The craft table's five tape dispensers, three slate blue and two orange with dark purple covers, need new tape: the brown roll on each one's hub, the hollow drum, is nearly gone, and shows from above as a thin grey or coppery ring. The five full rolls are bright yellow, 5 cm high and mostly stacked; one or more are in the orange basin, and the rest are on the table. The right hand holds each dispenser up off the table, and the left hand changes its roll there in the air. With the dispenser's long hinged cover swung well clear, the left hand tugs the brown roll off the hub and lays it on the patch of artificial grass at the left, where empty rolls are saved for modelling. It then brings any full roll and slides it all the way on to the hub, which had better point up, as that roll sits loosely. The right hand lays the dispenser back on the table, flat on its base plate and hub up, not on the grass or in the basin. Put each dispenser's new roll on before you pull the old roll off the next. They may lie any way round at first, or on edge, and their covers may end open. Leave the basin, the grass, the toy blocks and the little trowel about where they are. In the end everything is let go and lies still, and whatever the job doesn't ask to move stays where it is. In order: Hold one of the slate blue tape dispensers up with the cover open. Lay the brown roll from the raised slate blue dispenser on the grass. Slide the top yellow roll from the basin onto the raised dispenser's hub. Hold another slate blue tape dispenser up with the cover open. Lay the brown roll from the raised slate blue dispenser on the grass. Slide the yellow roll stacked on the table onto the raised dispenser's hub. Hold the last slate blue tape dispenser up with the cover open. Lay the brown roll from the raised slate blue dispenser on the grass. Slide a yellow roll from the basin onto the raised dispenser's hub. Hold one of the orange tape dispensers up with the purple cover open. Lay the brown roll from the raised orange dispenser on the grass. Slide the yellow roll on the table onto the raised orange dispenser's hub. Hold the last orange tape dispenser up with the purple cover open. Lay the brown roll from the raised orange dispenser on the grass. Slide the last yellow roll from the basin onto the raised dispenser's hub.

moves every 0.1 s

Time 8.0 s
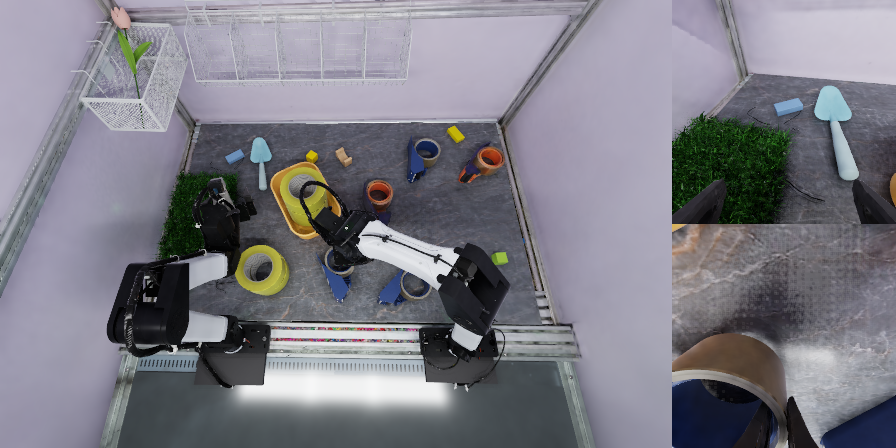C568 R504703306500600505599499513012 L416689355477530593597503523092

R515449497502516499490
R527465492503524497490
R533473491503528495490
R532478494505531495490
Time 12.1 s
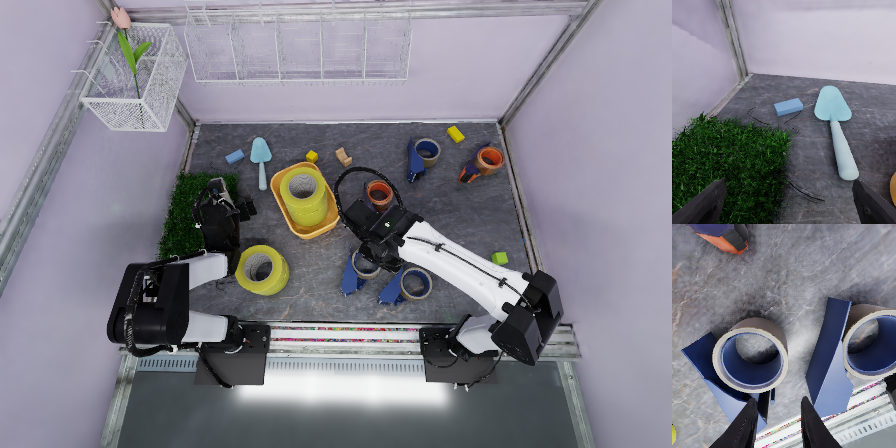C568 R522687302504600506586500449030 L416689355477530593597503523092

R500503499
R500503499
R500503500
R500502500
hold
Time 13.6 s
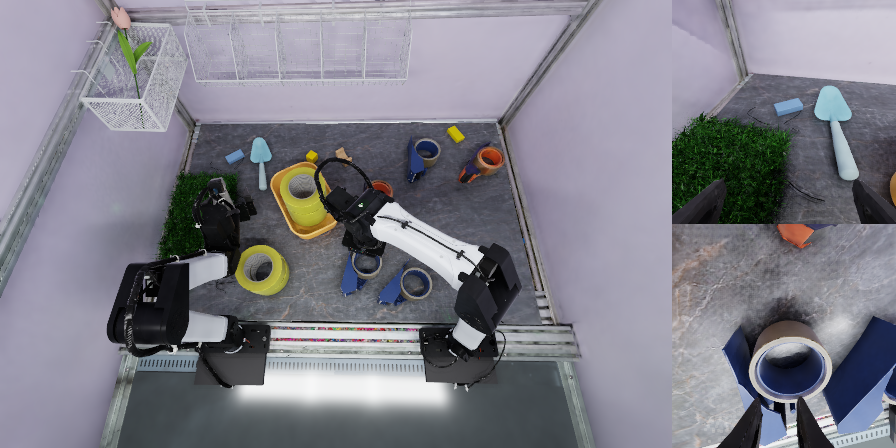C568 R511692309503600498596496471024 L416689355477530593597503523092

R476497512494484505500
R482498508495488504500
R486497504495489504500
R488496503495491503500
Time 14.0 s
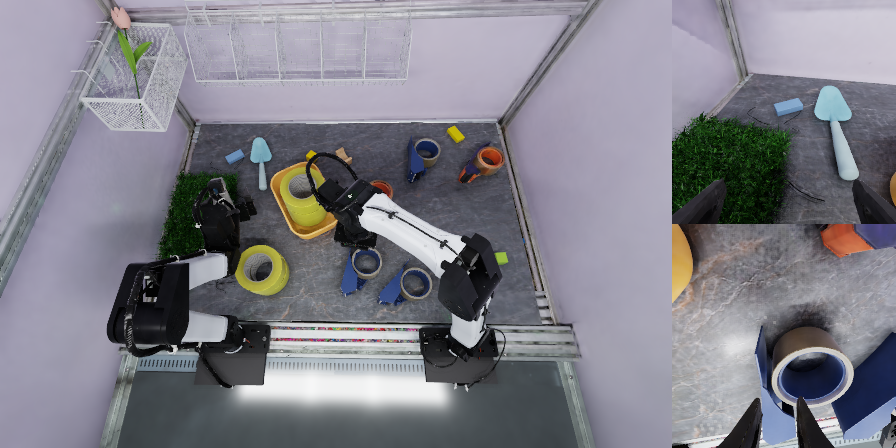C568 R506693312502600494598497483024 L416689355477530593597503523092

R487495505496491504500
R488497505496492504500
R489497504496493503500
R489497504497493503500
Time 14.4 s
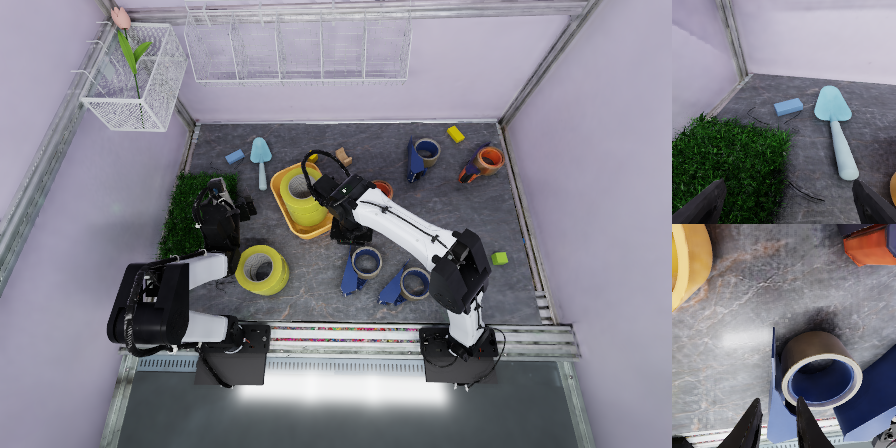C568 R503693314501600491599498490024 L416689355477530593597503523092

R488497505497493503500
R491497503497494503500
R493496502497496503500
R495496500498498503500
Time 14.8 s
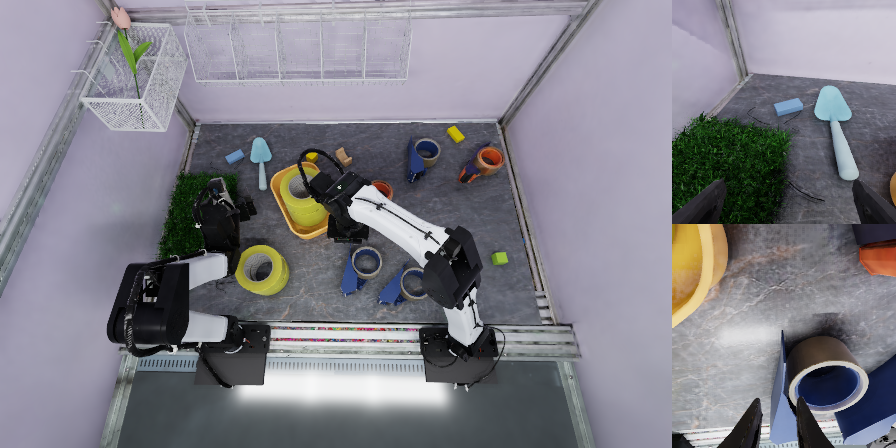C568 R502693314501599490600498494024 L416689355477530593597503523092

R496495500498499503500
R496495500499499503500
R496495501499499503500
R496496501
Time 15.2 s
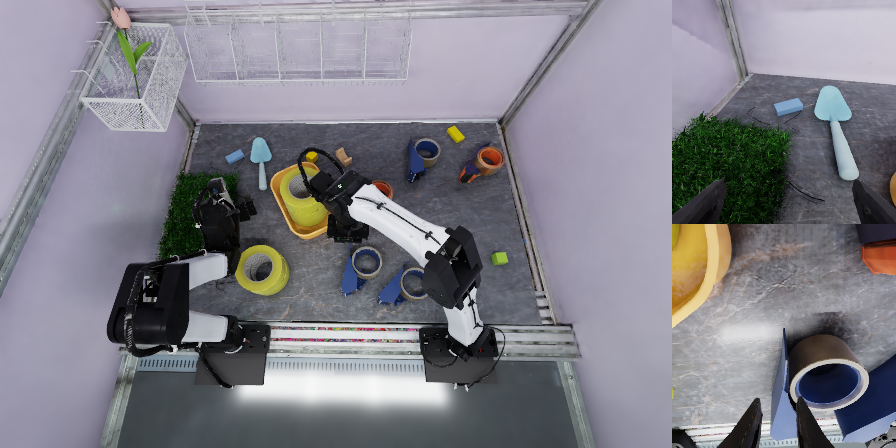C568 R501692314500599489600499495024 L416689355477530593597503523092

R497498501
hold
hold
hold
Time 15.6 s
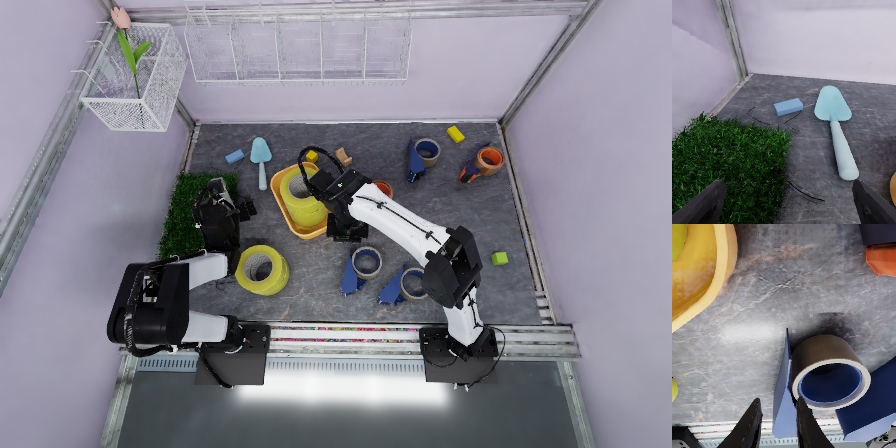C568 R501692315499599489600500496024 L416689355477530593597503523092

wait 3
R501506501
R501513501500501501500
R501521500
R500527499
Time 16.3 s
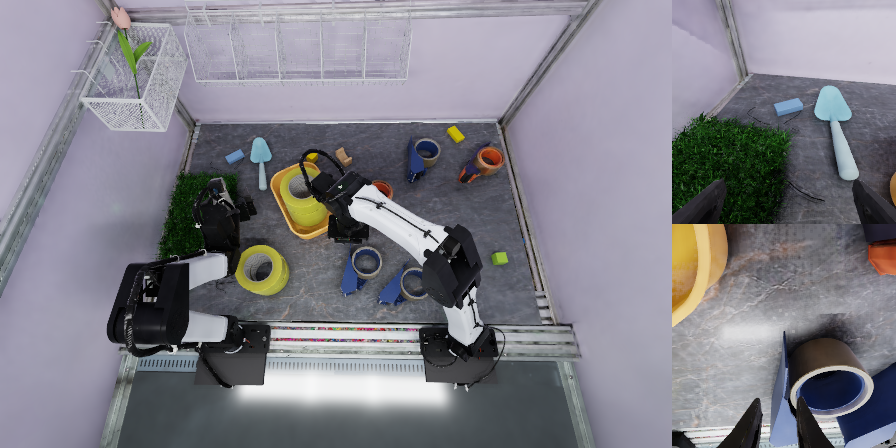C568 R502696314500599487600499495024 L416689355477530593597503523092

R498519500
R495516501
R495516501
R496518499
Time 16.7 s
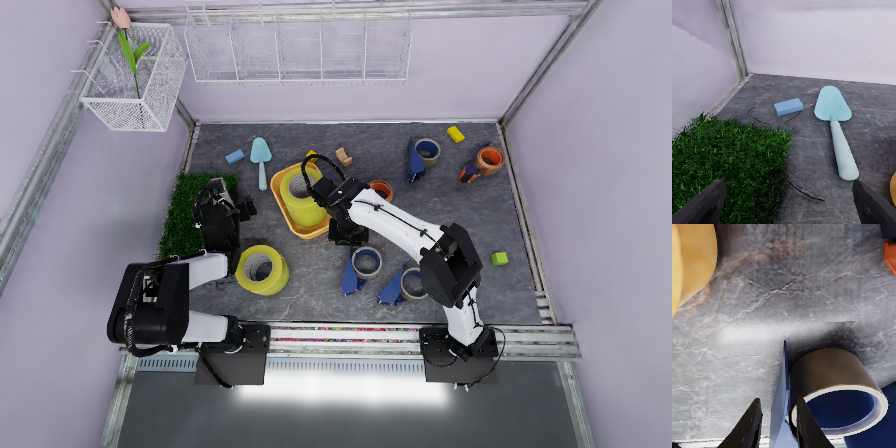C568 R501701314499599488600500495024 L416689355477530593597503523092

R497514499
R497513499
R497513499
R498514498
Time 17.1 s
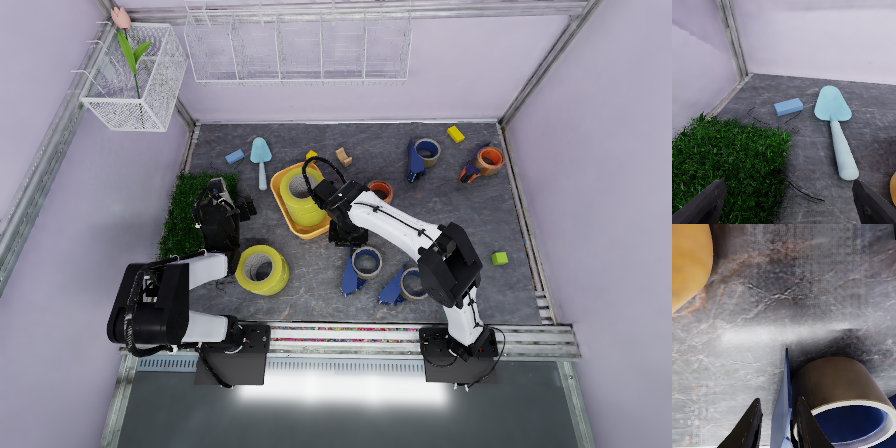C568 R501703315498599489600501495024 L416689355477530593597503523092

R498515497
R499515497
R499513498
R499510498
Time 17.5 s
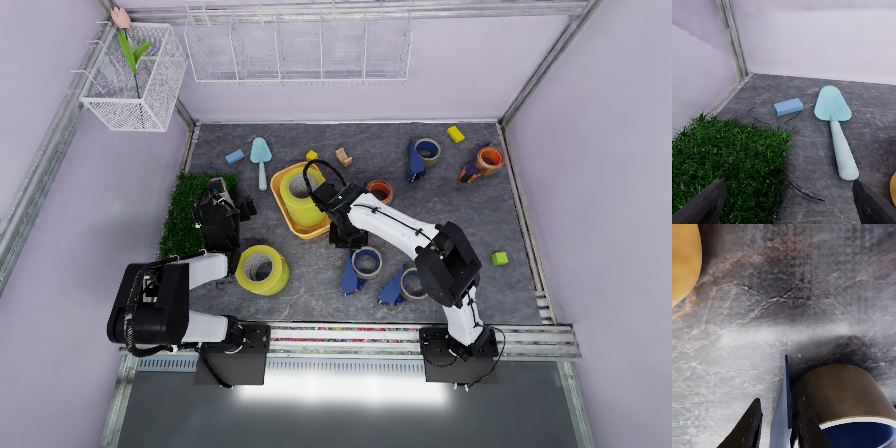C568 R501706315498599489600501495024 L416689355477530593597503523092

R498507498
R499506497
R500506497
R500506497
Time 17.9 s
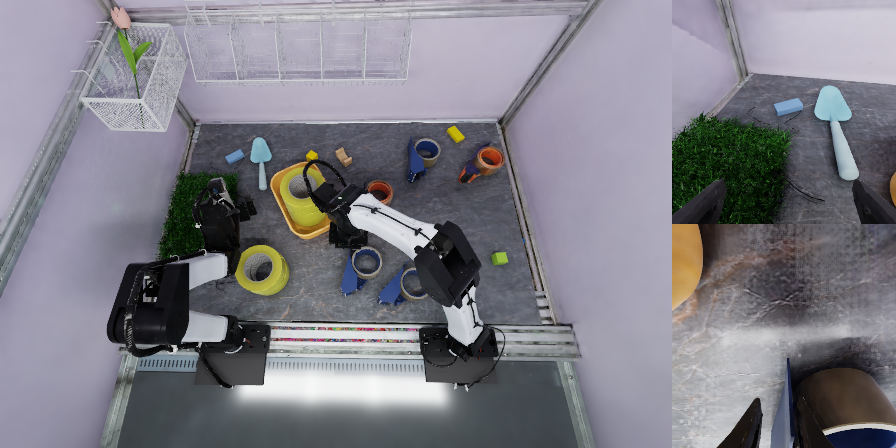C568 R501707315498599489600501495024 L416689355477530593597503523092

R500505498
R499502499
hold
hold
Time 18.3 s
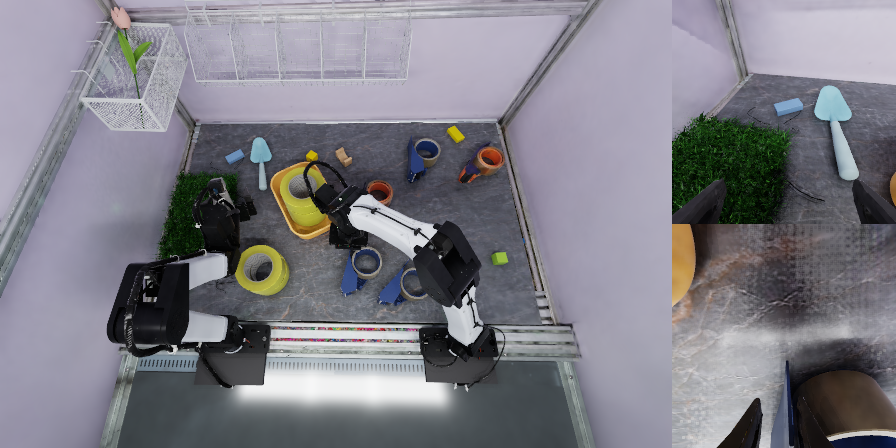C568 R501708315498599489600501494024 L416689355477530593597503523092

hold
hold
R500500499500499499475
R500500499500499499475
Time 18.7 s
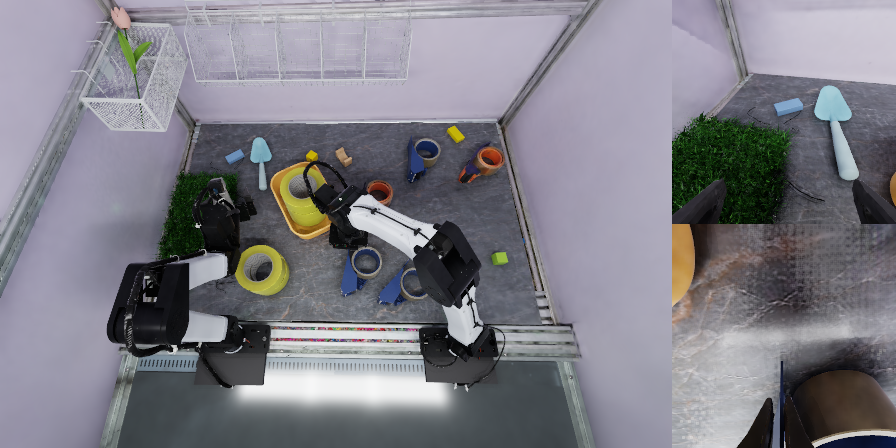C568 R501708314498599489600501494006 L416689355477530593597503523092

R500500499500499499491
hold
hold
hold
R500485499
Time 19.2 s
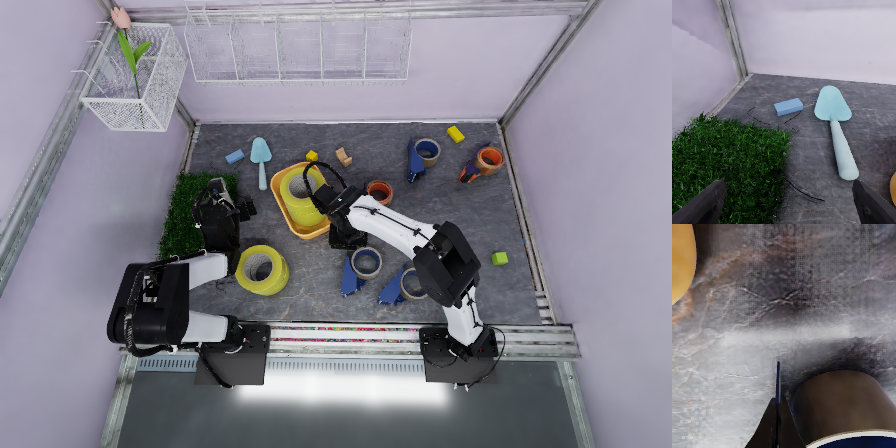C568 R501708314498599489600501494003 L416689355477530593597503523092

R500470499
R500455500
R502461501
R511460499501504500498
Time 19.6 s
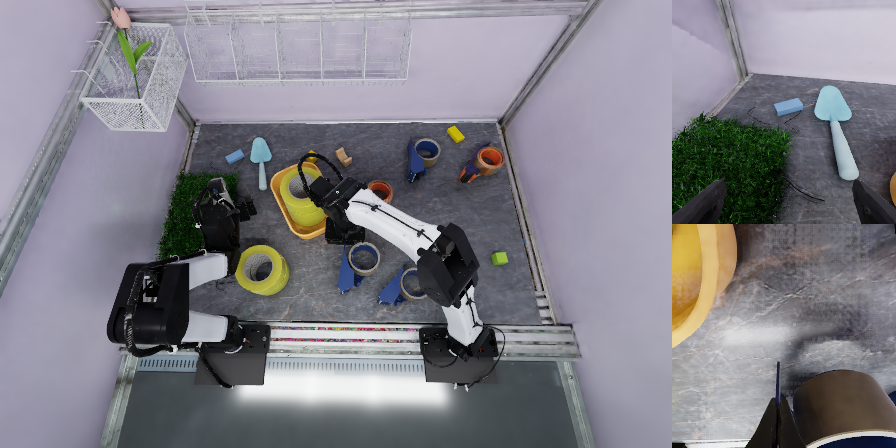C568 R499700315498599489600502495003 L416689355477530593597503523092

R520458496500507499498
R523449498502510499498
R525442502505513501498 L508495489499504500500
R529443505507516502498 L517489477499507501500
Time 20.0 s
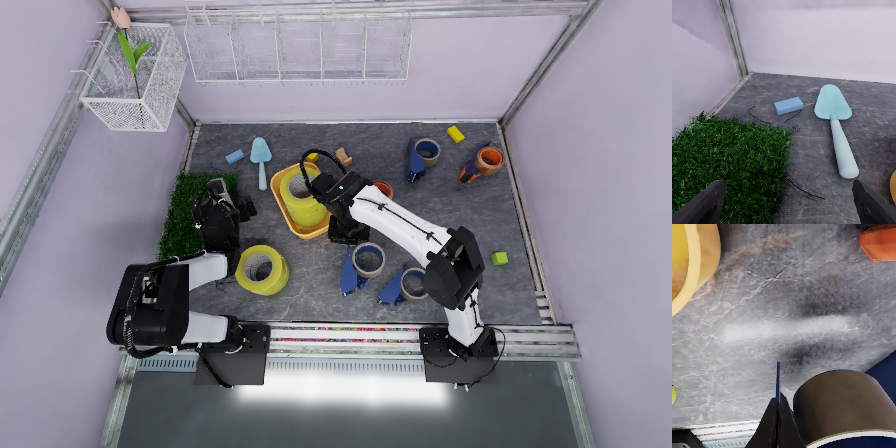C568 R503691313499599488599499488003 L416689354478531592597503523092

R534449505506518501498 L524484467498511501500
R529461504505515500498 L523486474499510501500
R527467505505514500498 L525493476496511502500
R525469506506515500498 L529501474493512502500
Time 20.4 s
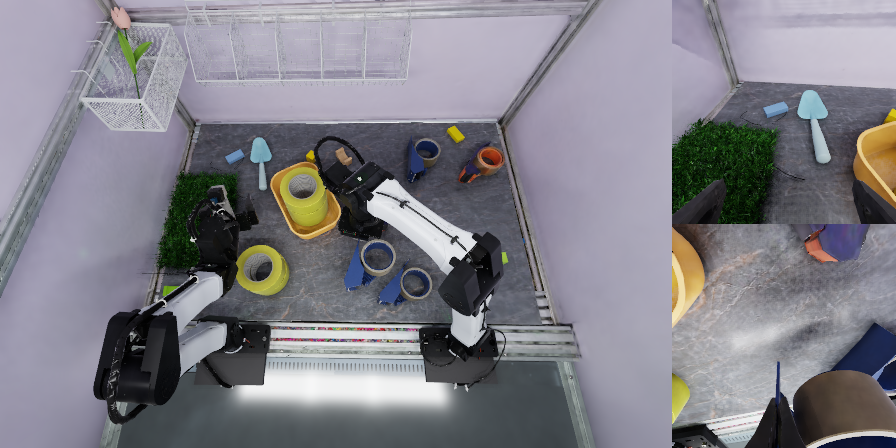C568 R509684314499600491597499475003 L423682345486528595599503513092

R526466508507517501498 L533500468493514503500
R524468507507515501498 L526500474494511502500
R523469508507515501498 L526503475493511503500
R522470509506516501498 L529506474491512503500
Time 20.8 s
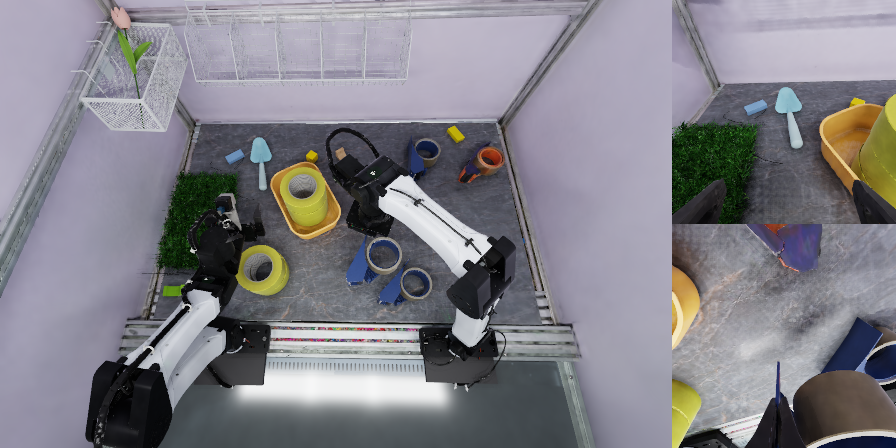C568 R514679316499600493593498463003 L432678338498529596600504501092

R522470512507517502498 L534503470492514504500
R520471511507514502498 L526503475494510503500
R519472511508515502498 L526504477493510504500
R518472512508516502498 L527504477492509504500
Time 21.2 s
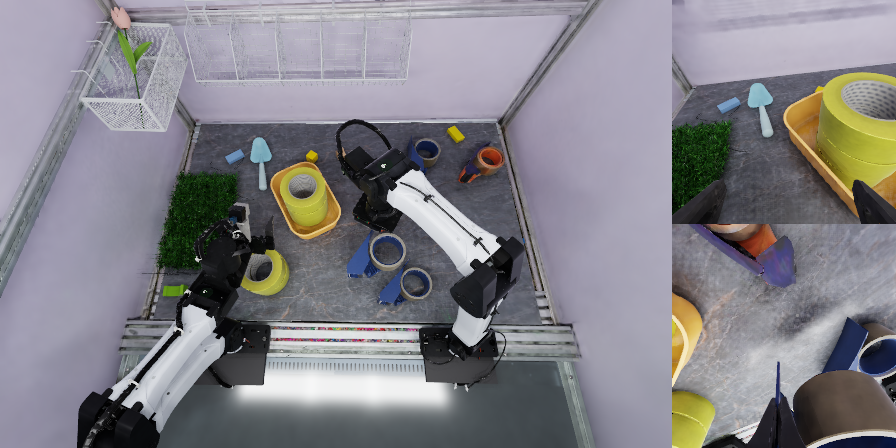C568 R518677319499600496587499451003 L443677329512533594599506486092

R519472514508517502498 L532498475494511504500
R517474513508515502498 L523492481497507502500
R517476513508515502498 L522488484498506502500
R516477514508516502498 L525488484498507502500
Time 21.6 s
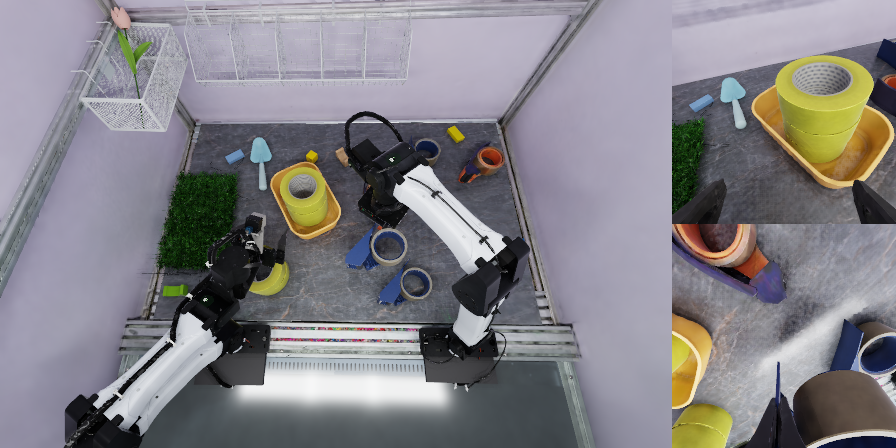C568 R521675323499600499580500440003 L453677322523538590596509472092

R517476517508517502498 L533486482498509501500
R515477515508515502498 L525485487499506500500
R514481516508515501498 L524486488499505500500
R513486517507516501498 L527486489499506500500
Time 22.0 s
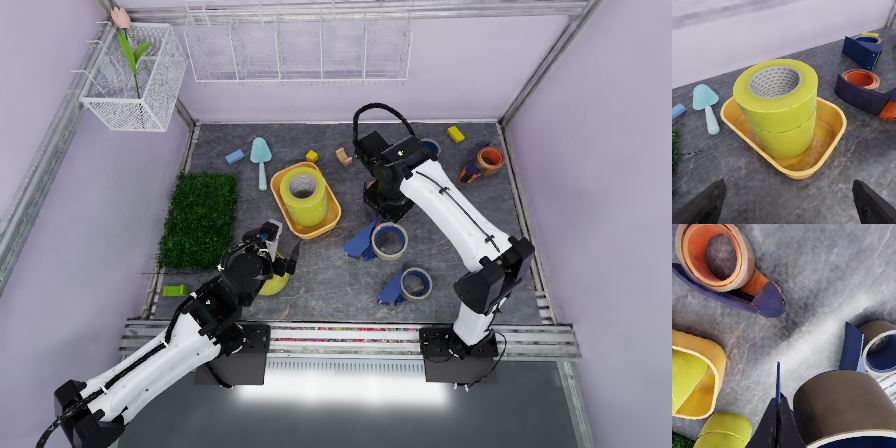C568 R523672327498600503571503430003 L464675315533540585591509460092

R513486521508517501498 L535487486499509501500
R512488520507515501498 L528488490499507500500
R509493523507515501498 L528488492500506500500
R506497526507516501498 L531487493500507499500
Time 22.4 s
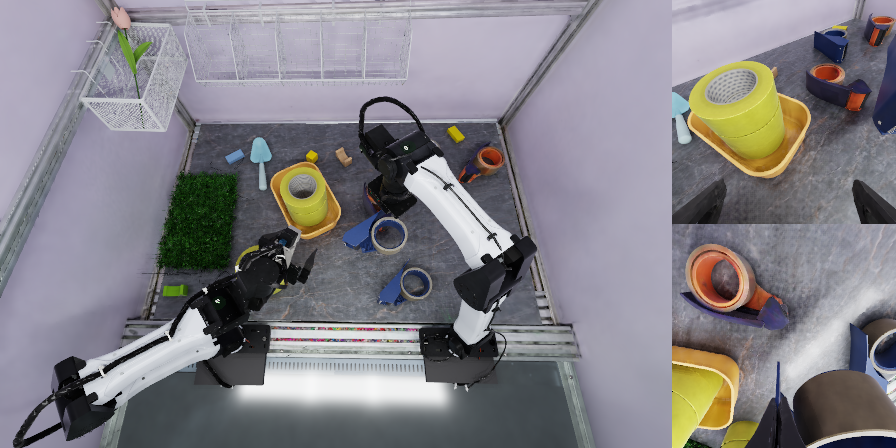C568 R525671331499600505561505421003 L474675310542544579585510449092

R505499530508518501498 L539486491500509499500
R505496527508515502498 L532485494500507498500
R504497529508515502498 L534484496501507497500
R503497531509516502498 L537482497501508496500
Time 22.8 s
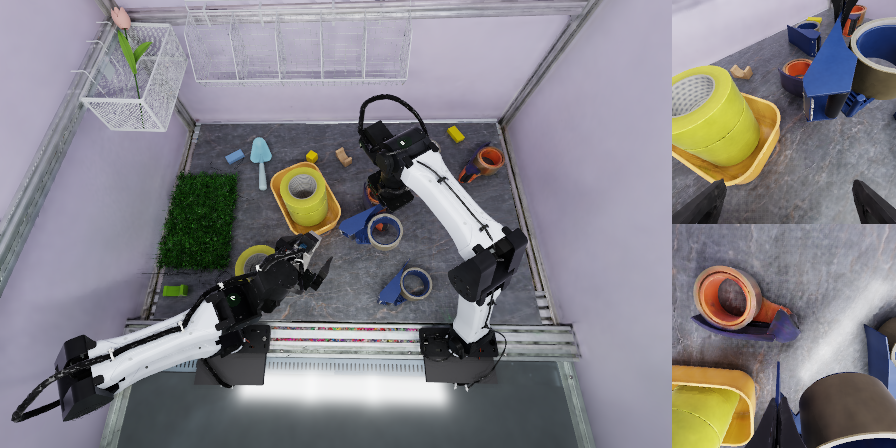C568 R525674337500600508551507414003 L485676307548549573579512440092

R502499534509517502498 L545482496501510496500
R503499529508515501498 L539482497501509496500
R504495522507511501498 L536483498501508495500
R505490515507508501498 L532484500501508495500
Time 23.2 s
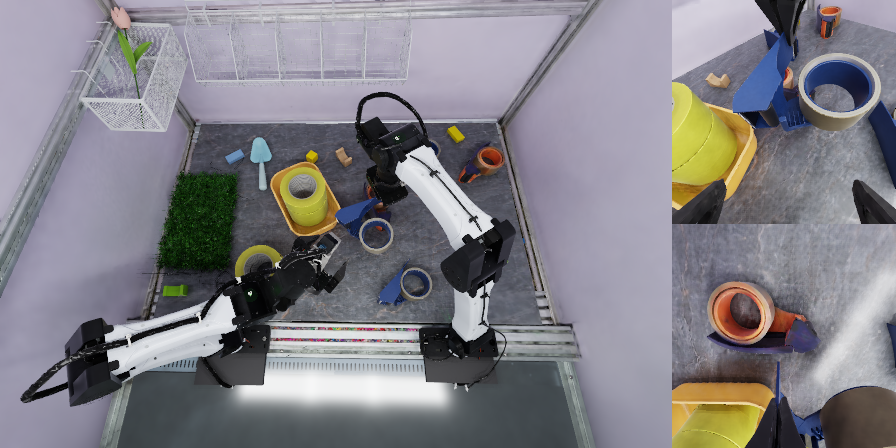C568 R524677343501599510541509409003 L495675305554550568574511433092

R506488512506505502498 L531486500501508496500
R506488510506504502498 L528486500501507496500
R506488510506503502498 L525486500502506496500
R506488509506503501498 L522485500502506496500
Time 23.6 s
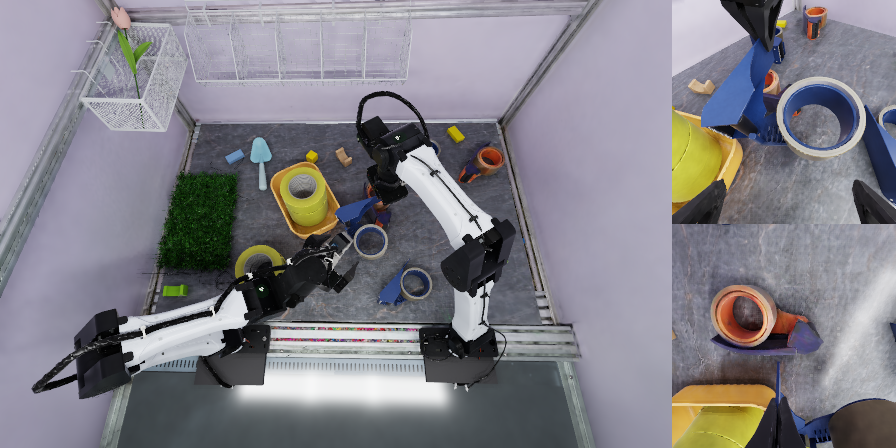C568 R525677344501599511539510409003 L501676305557551564570510429092

R505488508505503501498 L520486500502505496500
R503489505504502501498 L519486500502505496500
R501490503503501501498 L519486501502504496500
R501493500 L519486500502504496500
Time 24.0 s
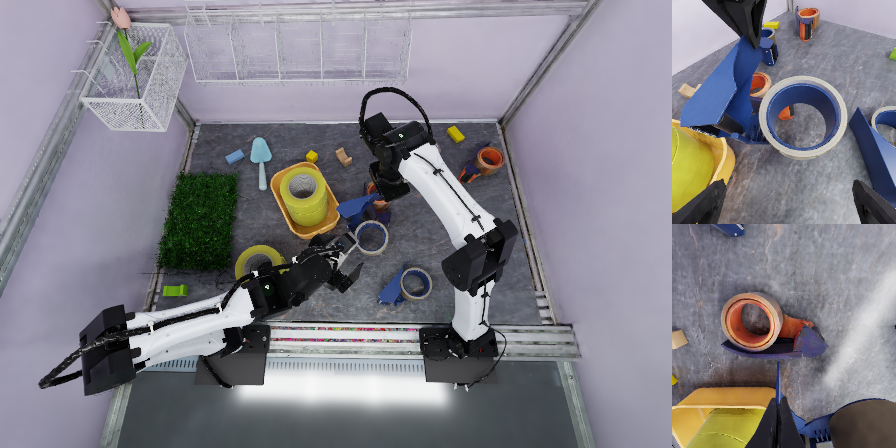C568 R526676346502599514537512408003 L504676305559552562568510427092

R501495499 L516486500502504496500
R500495499 L513486500502503496500
R500496499 L510486501502502496500
R500498499 L509486501502502496500
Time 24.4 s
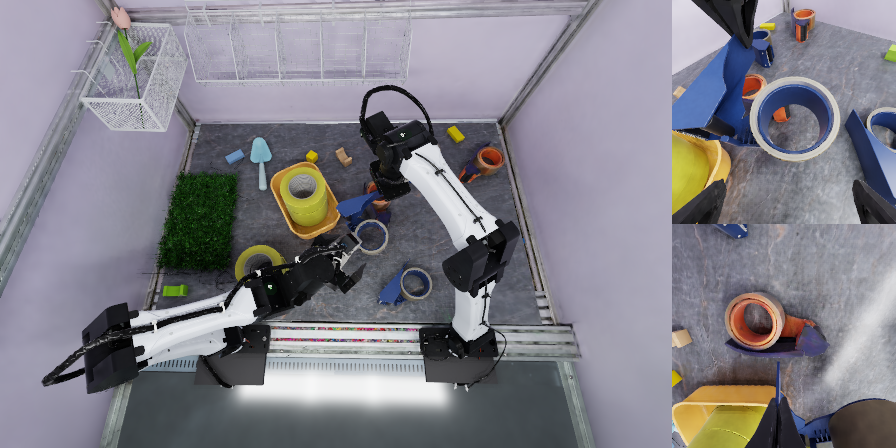C568 R526674346501599515537514408003 L506676304560552561567510426092

L509486501502502497500
L509486502502502497500
L508488502502501497500
L504494500
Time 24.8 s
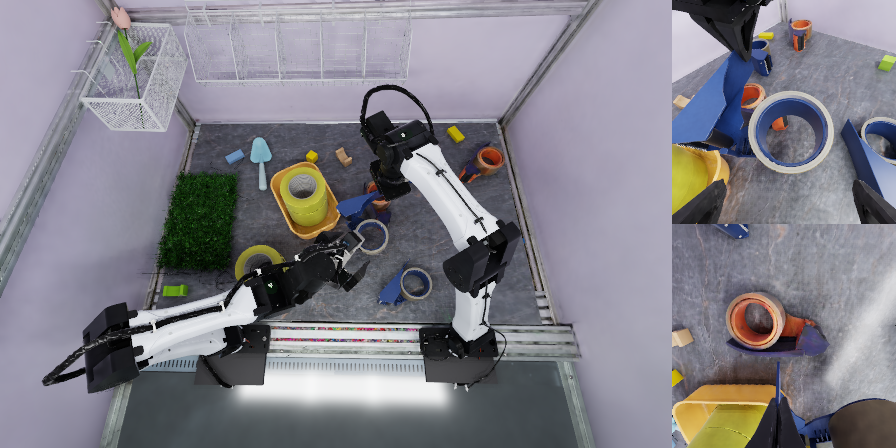C568 R526674346501599516537514408003 L508673305562549561566509426092

hold
hold
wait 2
L501507504499500499500
L503513508499499498500
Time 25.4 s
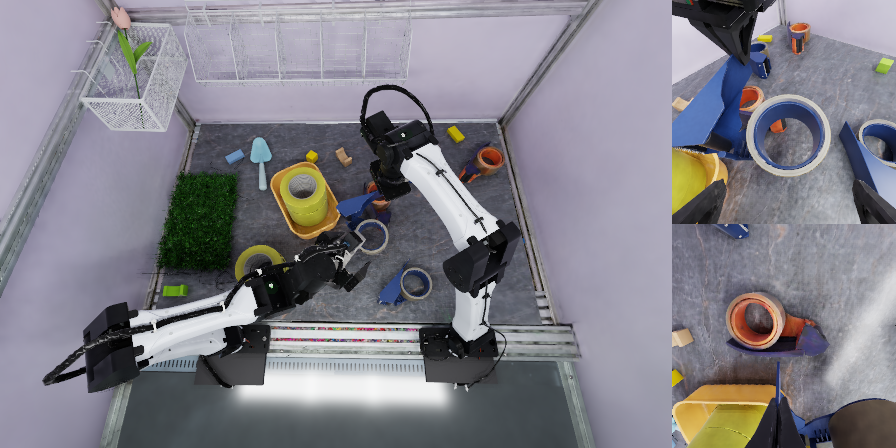C568 R526674346501599516537514408003 L509672305563548561566508425092

L509518514
L513521518
L513520521
L514513519
